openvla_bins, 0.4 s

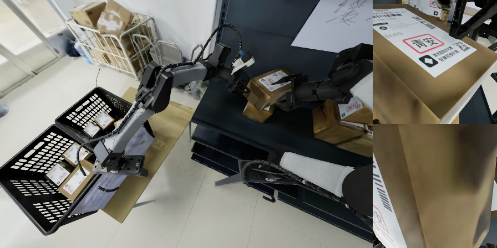R 358 -121 485, -27 -16 95, 23 95 22, 78. L 277 -173 545, 89 45 -5, -38 68 -63, 90. Camera 552, -3 -48 -88

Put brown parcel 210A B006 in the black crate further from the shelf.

113 113 135 129 128 128 216 128 128 126 128 129 128 245
